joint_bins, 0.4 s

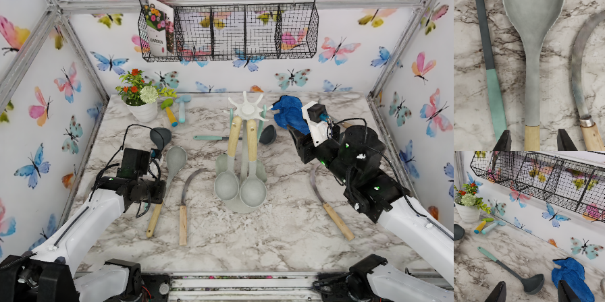R joints 26 58 45 3 -1 -11, 328 -138 315, 87 46 -16, 48 -86 19, 44. L joints -11 67 39 -34 1 2, 268 259 88, 45 -9 -89, -22 -98 -2, 35. Camera -106 31 835, 56 1 -83, 0 -100 -2

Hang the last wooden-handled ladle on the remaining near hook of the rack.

88 162 117 195 43 107 125 128 128 128 128 128 128 99
